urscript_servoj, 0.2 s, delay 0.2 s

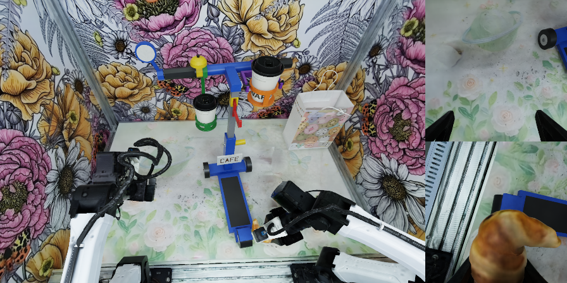R joints 50 58 52 -65 -14 -58, 101 -118 146, 1 40 -92, 94 32 15, 45. L joints 2 54 66 -67 5 8, 234 296 236, 57 -8 -82, -14 -99 0, 94. Camera -109 72 860, 64 -2 -77, -3 -100 0
servoj([0.8772, 1.0140, 0.9045, -1.1369, -0.2410, -1.0049]) # right
rq_move(133) # right
servoj([0.0283, 0.9496, 1.1462, -1.1642, 0.0877, 0.1332]) # left
rq_move(1) # left

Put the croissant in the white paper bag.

servoj([0.6077, 1.0556, 1.1694, -1.2804, -0.2182, -0.9235]) # right
rq_move(140) # right
rq_move(0) # left
